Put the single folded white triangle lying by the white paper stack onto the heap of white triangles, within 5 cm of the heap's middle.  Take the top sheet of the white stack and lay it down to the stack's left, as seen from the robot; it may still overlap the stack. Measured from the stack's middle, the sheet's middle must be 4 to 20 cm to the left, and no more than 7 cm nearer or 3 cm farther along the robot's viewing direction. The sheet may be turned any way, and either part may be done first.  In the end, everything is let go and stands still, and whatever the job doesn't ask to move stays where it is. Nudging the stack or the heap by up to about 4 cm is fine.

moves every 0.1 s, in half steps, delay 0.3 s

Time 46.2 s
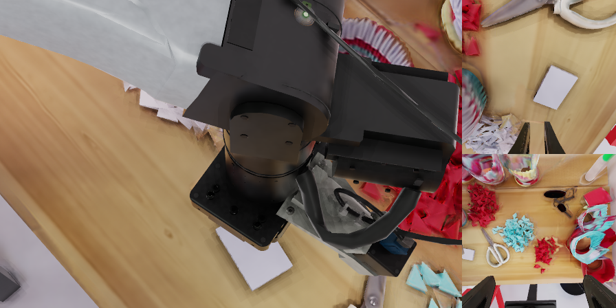C570 R567584235532590530566502425092 L512642290499600505445503417017

L498548472500522508500
L499546476500522508500
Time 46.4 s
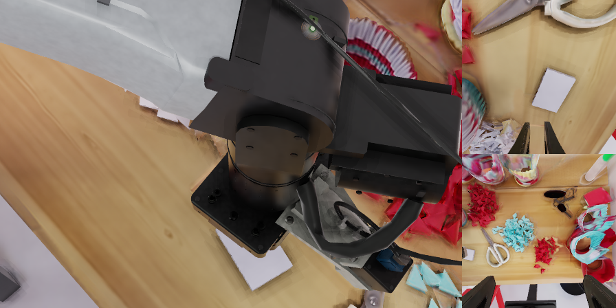C570 R567584235532590530566502425092 L513644288498600505438503422017

L496548479500524508500
L495552480501526510500
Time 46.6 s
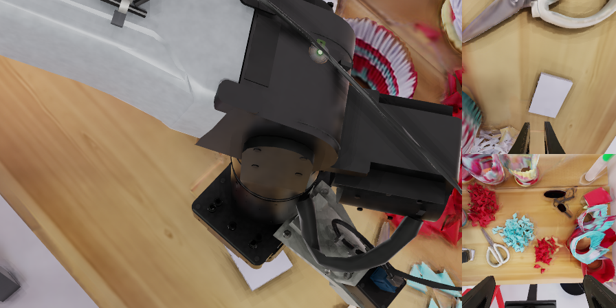C570 R567584235532590530566502425092 L513645287498600505435503424017

L492556480501528510500
L492556480501528510500
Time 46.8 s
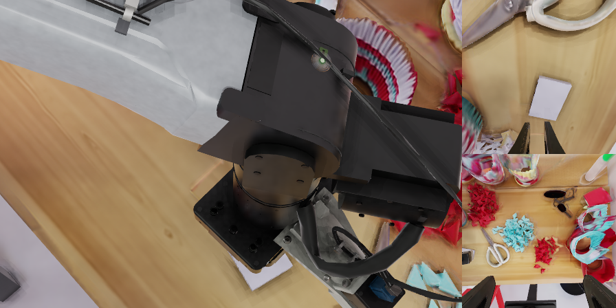C570 R567584235532590530566502425092 L513646286498600505432503427017

L489550483501522510500
L485548484501514513500
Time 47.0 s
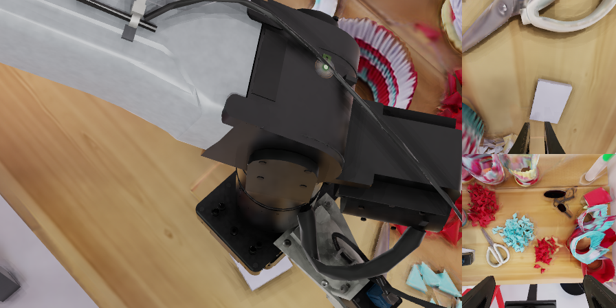C570 R567584235532590530566502425092 L514647286499600505428503430017

L484546485501510513500
L485544487500508511500
